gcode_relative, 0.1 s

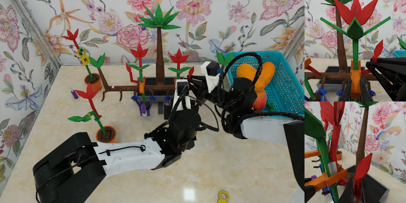R 463 -85 206, 64 77 2, 77 -64 1, 9. L 402 -45 212, 100 3 -3, 3 -100 -1, 13. Camera -2 -1 710, 59 7 -80, 4 -100 -5

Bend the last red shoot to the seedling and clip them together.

T1 G91 G1 X0.0 Y0.0 Z0.0 A0.0 B0.0 C0.0 S0.0
T2 G91 G1 X0.2 Y0.2 Z-0.3 A0.0 B0.0 C0.0 S0.0
